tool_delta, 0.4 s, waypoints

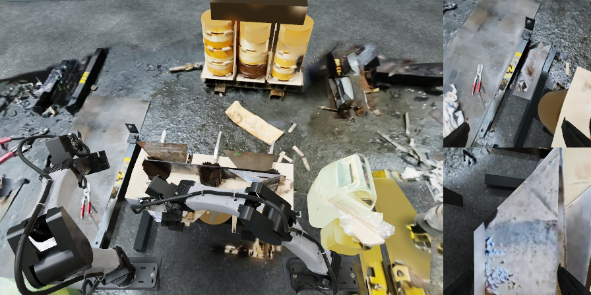R -211 867 312, -37 91 17, 2 -18 98, 84. L -481 754 447, -19 77 61, 95 0 30, 91. Camera 889, -2 83 56, 100 3 0

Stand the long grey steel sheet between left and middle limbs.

R519526468474505495490 L500500500500500500501
